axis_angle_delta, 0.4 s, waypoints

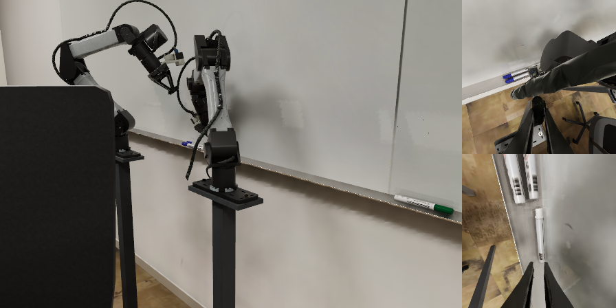R 276 73 52, 46 7 -89, 89 -9 45, 17. L 158 192 246, 53 -28 -80, -33 -94 11, 18. Camera -624 -1083 330, 63 75 -22, 77 -64 0

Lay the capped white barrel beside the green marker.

right position: 0.9 0.9 -0.2; rotation: -0.34 -0.84 0.43 3.5; gripper: 1.6
left position: 0.0 0.8 0.6; rotation: -0.15 -0.77 0.62 2.7; gripper: 0.0
